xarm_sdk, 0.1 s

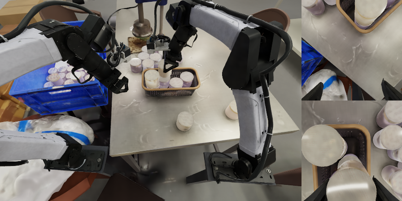R 398 -23 135, -2 37 -93, 100 5 0, 65. L 250 160 173, 29 -22 -93, -62 -79 0, 91. Camera -80 -1 562, 55 6 -83, 6 -100 -3
right.set_servo_cartesian([397.8, -23.0, 134.9, 179.8, -22.0, 93.2])
right.set_gripper_position(604)
left.set_servo_cartesian([250.2, 160.0, 173.3, -179.9, -21.3, -38.0])
left.set_gripper_position(845)

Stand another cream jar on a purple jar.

right.set_servo_cartesian([395.9, -19.2, 127.8, 181.0, -21.5, 91.2])
right.set_gripper_position(512)
left.set_servo_cartesian([250.1, 160.0, 173.3, -179.8, -21.3, -38.0])
left.set_gripper_position(850)
